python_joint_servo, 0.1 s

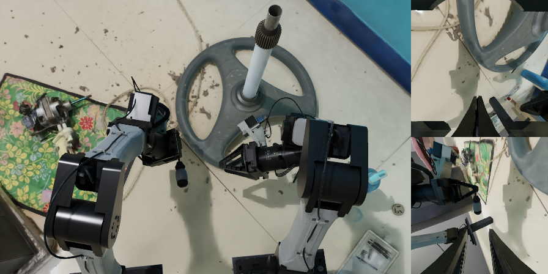R joints -13 124 52 -49 -63 -24, 251 -90 188, -2 92 -38, -17 -38 -91, 37. L joints -15 117 58 -28 26 -21, 301 28 144, -7 -44 -89, 12 -89 43, 5. Camera 107 -25 1145, 23 -2 -97, -9 -100 0
right.servo_j([-0.232, 2.162, 0.906, -0.861, -1.107, -0.417])
right.gripper.move(0.037)
left.servo_j([-0.262, 2.036, 1.018, -0.495, 0.462, -0.374])
left.gripper.move(0.005)

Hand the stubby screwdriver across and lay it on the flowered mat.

right.servo_j([-0.362, 2.039, 0.833, -0.716, -0.746, -0.268])
right.gripper.move(0.032)
left.servo_j([-0.105, 2.105, 1.006, -0.466, 0.316, -0.253])
left.gripper.move(0.000)
